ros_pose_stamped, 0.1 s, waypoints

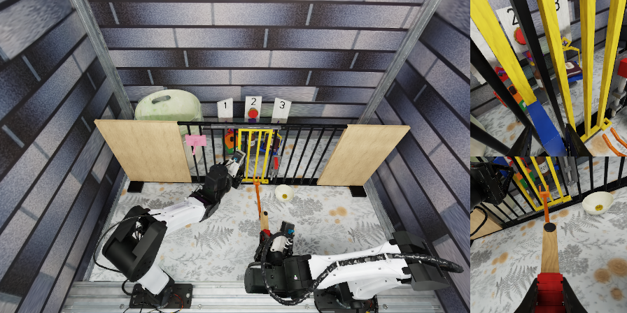R 146 -38 159, 88 15 -45, -5 -92 -40, 23. L 409 51 203, 88 -43 -21, -48 -85 -24, 34. Camera -128 70 886, 64 -1 -77, 0 -100 1
right_pose: {position: {x: 0.1464, y: -0.0378, z: 0.1590}, orientation: {x: -0.842, y: 0.126, z: -0.500, w: 0.161}}
right_gripper: {position: 0.0230}
left_pose: {position: {x: 0.4090, y: 0.0510, z: 0.2028}, orientation: {x: 0.728, y: -0.269, z: 0.627, w: 0.066}}
left_gripper: {position: 0.0344}

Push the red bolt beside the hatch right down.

right_pose: {position: {x: 0.1479, y: -0.0442, z: 0.1578}, orientation: {x: -0.841, y: 0.117, z: -0.507, w: 0.147}}
right_gripper: {position: 0.0000}
left_pose: {position: {x: 0.3683, y: 0.0283, z: 0.1945}, orientation: {x: 0.723, y: -0.274, z: 0.625, w: 0.102}}
left_gripper: {position: 0.0326}
